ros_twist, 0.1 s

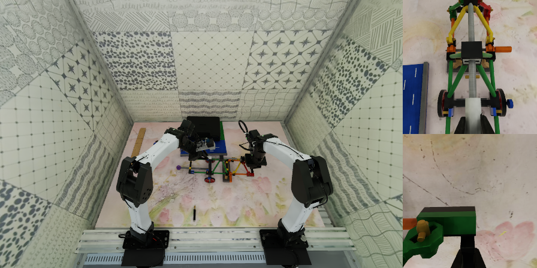R 325 -222 80, 2 -1 -100, -5 -100 0, 10. L 338 33 170, -4 -70 -71, -100 5 1, 15. Camera -99 53 877, 64 0 -77, -1 -100 -1

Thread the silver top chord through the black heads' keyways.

right_twist: {linear: {x: 0.000, y: 0.000, z: 0.000}, angular: {x: 0.00, y: 0.00, z: 0.00}}
right_gripper: {position: 0.000}
left_twist: {linear: {x: 0.000, y: 0.000, z: 0.000}, angular: {x: 0.00, y: 0.00, z: 0.00}}
left_gripper: {position: 0.000}
